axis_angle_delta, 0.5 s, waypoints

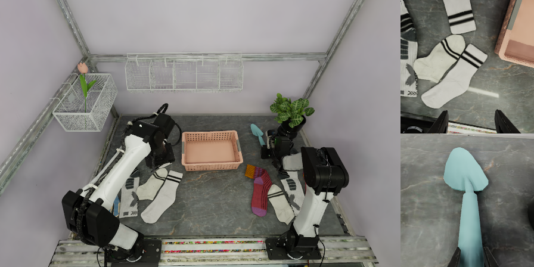R 480 -304 22, 80 8 -60, 9 -100 -1, 25. L 274 198 217, 20 -1 -98, 28 -96 7, 51. Camera -119 58 870, 64 -1 -77, -1 -100 0

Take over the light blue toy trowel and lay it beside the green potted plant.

right position: -0.3 -0.2 -0.7; rotation: 0.62 -0.52 0.59 0.3; gripper: 0.0
left position: 0.0 0.0 0.0; gripper: 5.2
